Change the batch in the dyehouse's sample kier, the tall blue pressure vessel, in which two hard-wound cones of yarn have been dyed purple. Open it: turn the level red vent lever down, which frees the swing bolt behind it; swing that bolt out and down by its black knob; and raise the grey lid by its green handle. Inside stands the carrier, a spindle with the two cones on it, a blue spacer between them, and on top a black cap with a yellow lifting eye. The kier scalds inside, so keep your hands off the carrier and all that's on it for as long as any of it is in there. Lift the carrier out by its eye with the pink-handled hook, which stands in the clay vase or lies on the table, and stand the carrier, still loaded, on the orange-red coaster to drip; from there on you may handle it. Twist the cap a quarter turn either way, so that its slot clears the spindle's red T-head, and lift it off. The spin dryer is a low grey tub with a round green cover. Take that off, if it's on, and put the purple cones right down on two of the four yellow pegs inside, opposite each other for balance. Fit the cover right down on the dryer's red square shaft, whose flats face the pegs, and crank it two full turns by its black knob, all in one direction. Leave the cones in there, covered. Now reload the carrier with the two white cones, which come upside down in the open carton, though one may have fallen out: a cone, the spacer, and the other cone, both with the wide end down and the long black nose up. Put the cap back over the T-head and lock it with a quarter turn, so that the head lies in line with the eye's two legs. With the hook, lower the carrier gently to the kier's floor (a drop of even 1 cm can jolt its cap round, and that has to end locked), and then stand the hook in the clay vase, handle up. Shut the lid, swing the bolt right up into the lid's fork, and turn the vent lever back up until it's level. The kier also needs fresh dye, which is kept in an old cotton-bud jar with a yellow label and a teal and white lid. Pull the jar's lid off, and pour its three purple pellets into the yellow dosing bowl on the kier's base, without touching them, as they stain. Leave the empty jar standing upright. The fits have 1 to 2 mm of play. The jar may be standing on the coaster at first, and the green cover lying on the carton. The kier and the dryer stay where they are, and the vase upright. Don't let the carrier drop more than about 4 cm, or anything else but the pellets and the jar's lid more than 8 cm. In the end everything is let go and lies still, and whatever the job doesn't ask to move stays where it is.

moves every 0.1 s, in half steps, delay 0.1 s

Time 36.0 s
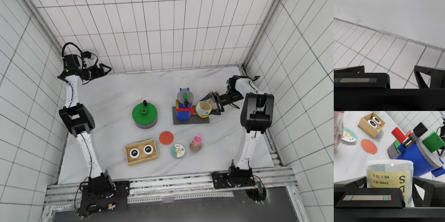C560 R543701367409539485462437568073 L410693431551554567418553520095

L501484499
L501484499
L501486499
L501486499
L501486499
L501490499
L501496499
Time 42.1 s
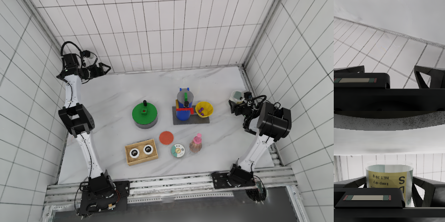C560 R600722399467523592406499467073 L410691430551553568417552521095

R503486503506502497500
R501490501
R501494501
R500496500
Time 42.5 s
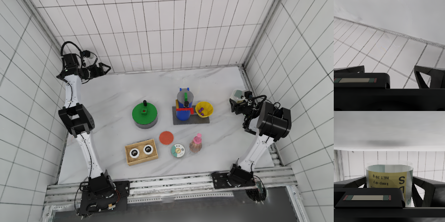C560 R600721400469520593405501468073 L410691430551553568417552521095

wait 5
R497500500
R497502500503498500500
R497508500
R499514501
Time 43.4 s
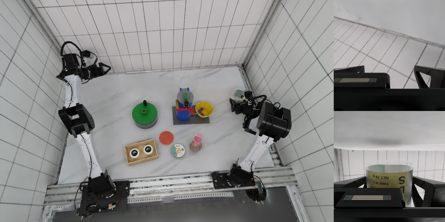C560 R600720400469520593405502468073 L410691430551553568417552521095

R497524500
R499532499
R497538497
R497538497
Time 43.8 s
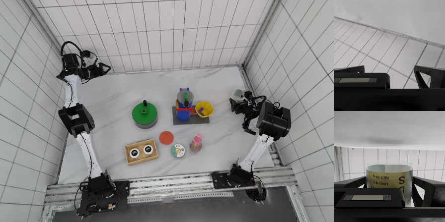C560 R600720400469518593405503468073 L410691430551553568417552521095

R497538497
R497538497494498503500
R497538497494498503500
R497532497
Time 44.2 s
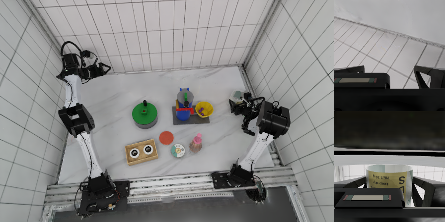C560 R600723400469519593405503468073 L410691430551553568417552521095

R497530497
R497528497
R497524497
R497524497
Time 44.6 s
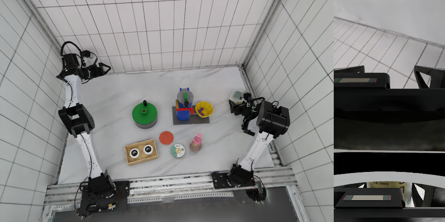C560 R600724401469519593405502468073 L410691430551553568417552521095

R496524496
R496522496
R497510497
R497504497
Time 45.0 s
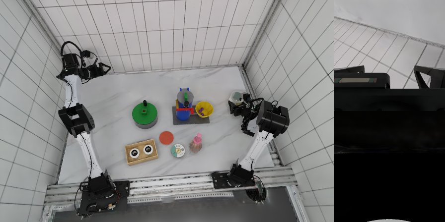C560 R600726400469520593405501468073 L410691430551553568417552521095

R499504499
R499504499
R499504499
R500504497
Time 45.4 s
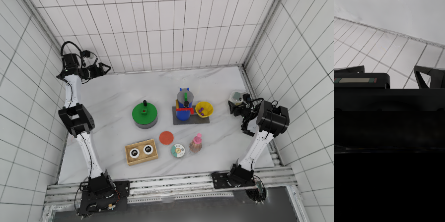C560 R600726400468519593406501467073 L410691430551553568417552521095

R500504497
R500504497
R501504499
R501504499
R501504499
R499504499
R500504500
R500504500
R501504499
R500504500
R499504499
R499504499
hold
R500504500499502501523
R500504500499500501523
R500500500500502500513
R501494501
